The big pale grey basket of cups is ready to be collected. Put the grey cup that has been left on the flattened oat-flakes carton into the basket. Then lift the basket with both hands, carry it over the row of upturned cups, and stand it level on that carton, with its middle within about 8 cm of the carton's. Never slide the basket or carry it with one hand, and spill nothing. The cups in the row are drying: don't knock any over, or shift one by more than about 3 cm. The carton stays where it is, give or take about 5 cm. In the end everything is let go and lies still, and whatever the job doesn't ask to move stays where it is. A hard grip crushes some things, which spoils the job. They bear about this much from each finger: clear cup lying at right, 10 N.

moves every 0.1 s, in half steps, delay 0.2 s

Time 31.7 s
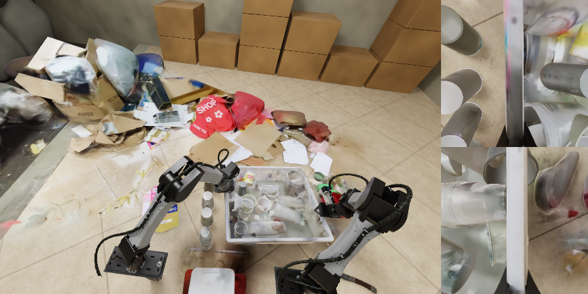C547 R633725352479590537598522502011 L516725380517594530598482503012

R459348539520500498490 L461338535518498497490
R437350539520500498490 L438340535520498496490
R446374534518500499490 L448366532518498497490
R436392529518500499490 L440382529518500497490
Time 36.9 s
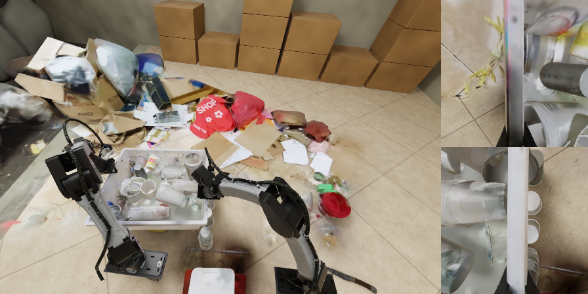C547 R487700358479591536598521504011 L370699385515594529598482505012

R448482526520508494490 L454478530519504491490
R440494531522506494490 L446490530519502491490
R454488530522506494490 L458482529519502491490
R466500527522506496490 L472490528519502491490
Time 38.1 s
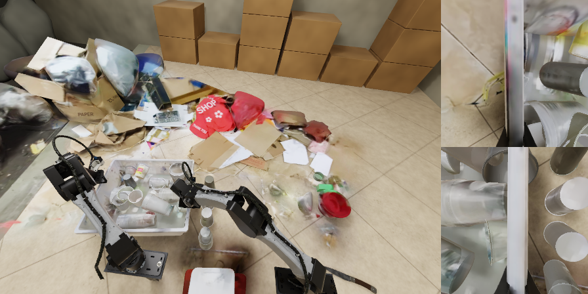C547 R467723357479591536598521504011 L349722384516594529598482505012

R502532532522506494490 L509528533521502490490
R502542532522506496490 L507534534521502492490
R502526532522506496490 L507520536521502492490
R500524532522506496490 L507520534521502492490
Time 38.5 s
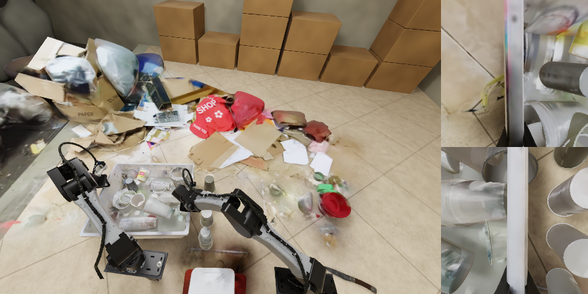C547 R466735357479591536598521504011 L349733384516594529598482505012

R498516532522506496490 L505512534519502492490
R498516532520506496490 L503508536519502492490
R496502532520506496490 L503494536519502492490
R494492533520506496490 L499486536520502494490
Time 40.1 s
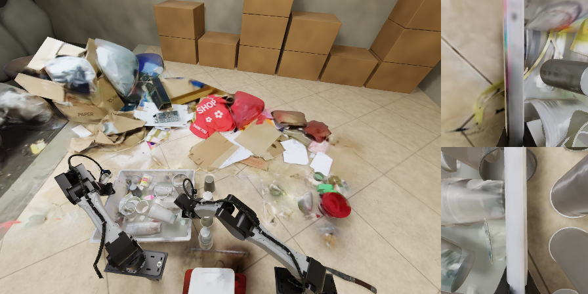C547 R467751357481591537598519503011 L349751384517594530598481504012

R497510516512504501490 L502498522510500497490
R497510516512504501490 L502498522510500497490
R497510516512504501490 L502498522510500497490
R497510516512504501490 L502498522510500497490
R497510516510504501490 L500498520510500497490
R497510516510504501490 L499498518510500497490
R497510516510504501490 L499498518510500497490
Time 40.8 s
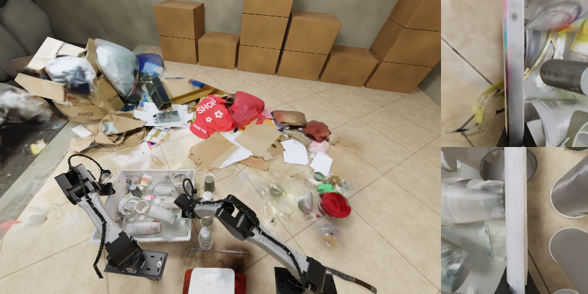C547 R467751357481591537598519503011 L349751384518594530598480504012

R499512516510504501490 L501498518510500497490
R499512516510504501490 L501498518510500497490
R500506506504502500540 L500498506504500500540
R502500498500500500540 L502500496500500500540
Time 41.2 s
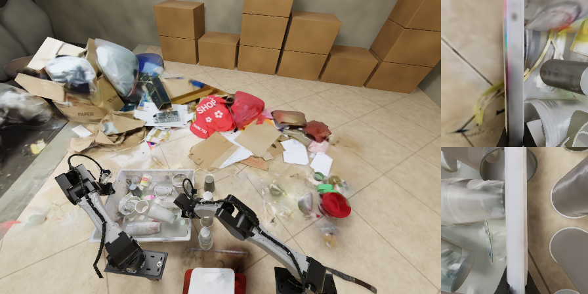C547 R466751358481591538598519503011 L349751384518594530598480504012

R502484496500500500531 L501484490498500500530
R502464496 L506470479494500498500
R501420492 L508428471492500497500
R493370490 L505384465492500499500
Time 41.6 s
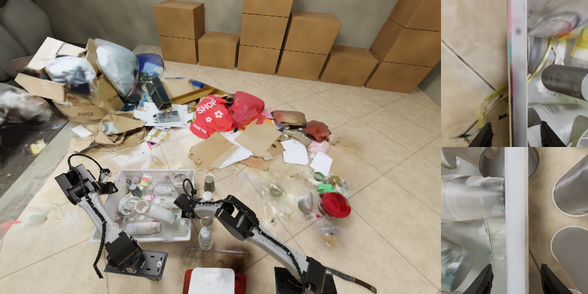C547 R467752356481591536598519504052 L348750386517593533598481503051

R477322494508502505500 L495340466
R470342502511502509500 L490366475
R480352498508502505500 L496372468
R499398492506504500500 L511414459490502495500
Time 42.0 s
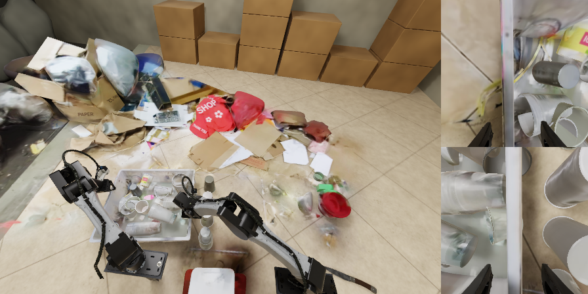C547 R467740354482592534598518504052 L348737385516593533598481504051

R513420489502504494500 L520430452487504491500
R510440493504504496500 L517446461489504493500
R506448500506504498500 L516458467492504497500
R502454506506504502500 L514468475492504499500
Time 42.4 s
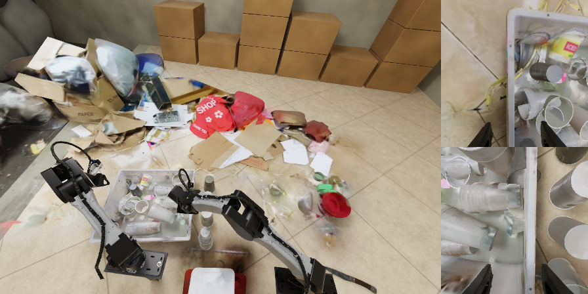C547 R465727352480592534598519505052 L346726383516593534598481505051

R499456508508504501500 L512470477494504498500
R497454508508504503500 L512472477494504498500
R497454510508504503500 L510472477494504498500
R495454510508504503500 L510472479494504498500
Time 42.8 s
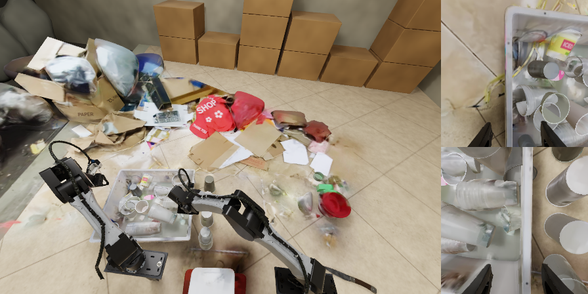C547 R466727351482593533598517505052 L347724382517593533598480505051

R495454510508504503500 L510472479494504498500
R495454510510504505500 L510470479494502498500
R493452511510504505500 L508470479494502500500
R493452513510504505500 L509470481494502500500
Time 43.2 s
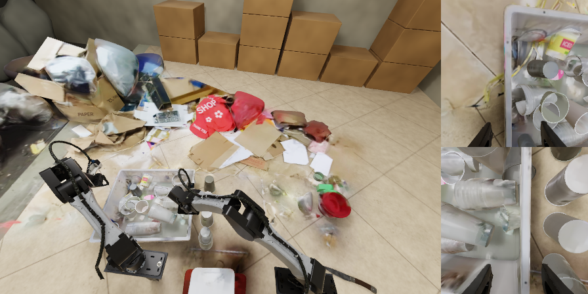C547 R466727351483593533598517505052 L347725382517593533598480505051

R491452513510504505500 L508470479494502500500
R491452513510504505500 L508472479494502500500
R491452513510504505500 L508472479494502500500
R491452513510504505500 L508470479494502500500
R491452513510504505500 L508472479494502500500
R493456513510504505500 L508472479494502500500
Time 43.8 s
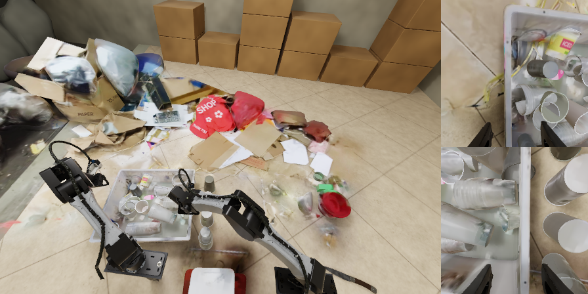C547 R466727351483593533598517505052 L347725382517593533598480505051

R497468510508504503500 L508470479494502500500
R502488506 L508472479494502500500
R506506502 L508472479494502500500
R506510500 L508470479494502500500
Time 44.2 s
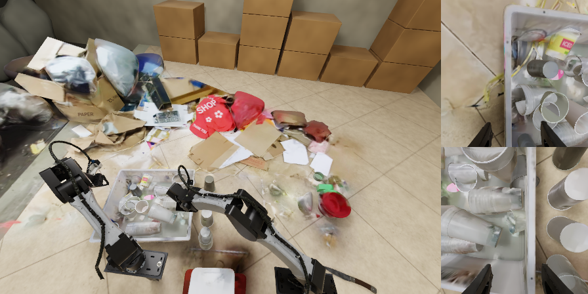C547 R464720353480591537598520504052 L347724382517593533598480505051

R506512500 L508472479494502500500
R506512500 L508472479494502500500
R506510500 L508472479494502500500
R506510502 L508472479494502500500
R506512502 L509472481494502500500
R506510502 L505474484
R506510502 L501484486
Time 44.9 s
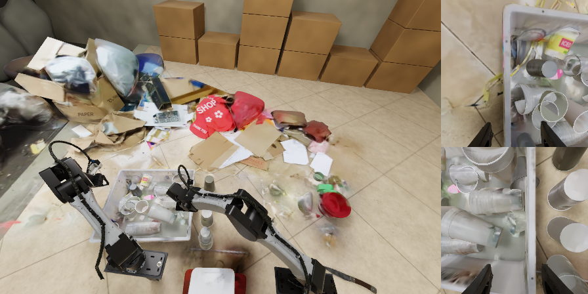C547 R464720353480591537598520504052 L348723381518593532598480505051

R506510502 L503496486
R506512500 L503500486494502500500
R506510502 L503500486
R506510500 L501500488
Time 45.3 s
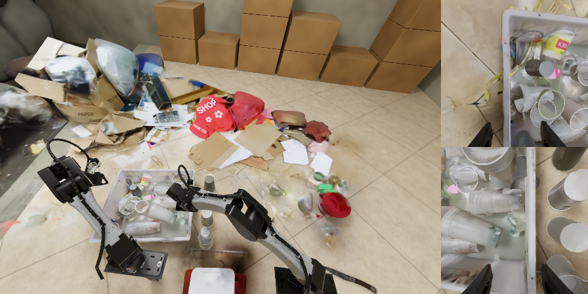C547 R464720353480591537598520504052 L348721381517593533598480505051

R506512500 L501498488
R506510500 L501498490
R506510500 L499498490
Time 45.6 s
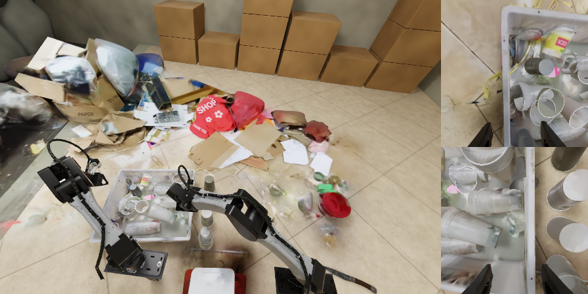C547 R465720353480591537598520504052 L348721381518593532598480504051

done
